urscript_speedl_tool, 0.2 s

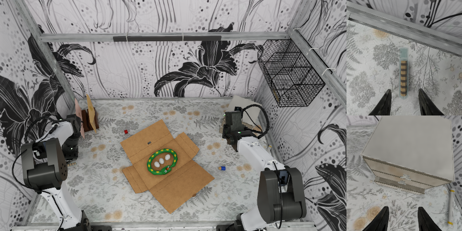R 294 764 532, 34 68 65, 94 -18 -30, 40. L -509 844 422, -46 87 -17, -35 0 94, 39. Camera 910, 0 78 63, 100 0 0

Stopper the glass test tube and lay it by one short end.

speedl(in_tool([-0.044, -0.017, -0.028, 0.24, -0.29, -0.64]), a=5) # right
rq_move(144) # right
speedl(in_tool([0.000, 0.000, 0.000, 0.00, 0.00, 0.00]), a=5) # left
rq_move(144) # left
